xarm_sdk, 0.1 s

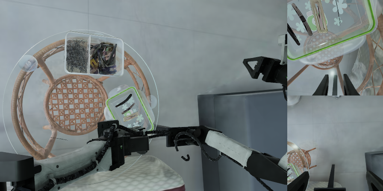R 274 -445 413, 47 0 -88, 0 -100 0, 94. L 41 -30 152, 7 -27 -96, -99 -14 -3, 25. Camera 142 202 898, 3 -44 -90, 1 -90 44
right.set_servo_cartesian([274.4, -444.9, 413.0, -179.9, -27.8, -0.3])
right.set_gripper_position(848)
left.set_servo_cartesian([41.2, -30.4, 152.3, -178.0, -15.8, -82.6])
left.set_gripper_position(225)

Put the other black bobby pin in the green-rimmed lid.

right.set_servo_cartesian([274.3, -444.7, 413.2, -179.8, -27.8, -0.3])
right.set_gripper_position(850)
left.set_servo_cartesian([33.5, 30.4, 172.8, -179.6, -20.7, -92.6])
left.set_gripper_position(235)
